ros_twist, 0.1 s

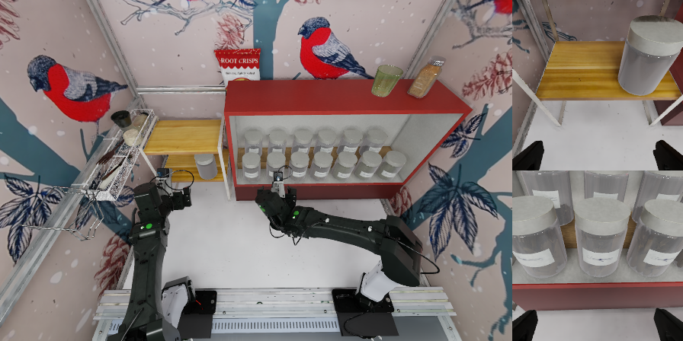R 341 -12 228, 94 -3 -35, -2 -100 3, 91. L 320 354 257, 90 0 -44, 0 -100 1, 91. Camera -123 66 883, 65 0 -76, -1 -100 0

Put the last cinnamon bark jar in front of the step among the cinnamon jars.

right_twist: {linear: {x: 0.000, y: 0.000, z: 0.000}, angular: {x: 0.00, y: 0.00, z: 0.00}}
right_gripper: {position: 0.092}
left_twist: {linear: {x: 0.000, y: 0.000, z: 0.000}, angular: {x: 0.00, y: 0.00, z: 0.00}}
left_gripper: {position: 0.092}
